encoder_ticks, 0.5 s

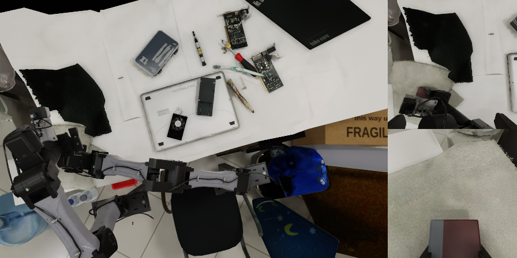R joints 69 145 114 -10 0 -1, 234 387 353, 27 70 -66, 93 -36 0, 39. L joints 13 76 99 -84 6 12, 274 281 633, 49 2 -87, 1 -100 -2, 92. Camera 144 -79 1554, 6 -2 -100, -23 -97 0
2835,3694,3347,1933,2046,2042,39,2199,2913,3175,1096,2113,2182,92

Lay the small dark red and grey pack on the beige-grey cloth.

2835,3692,3342,1943,2046,2037,29,2199,2913,3175,1096,2113,2182,92
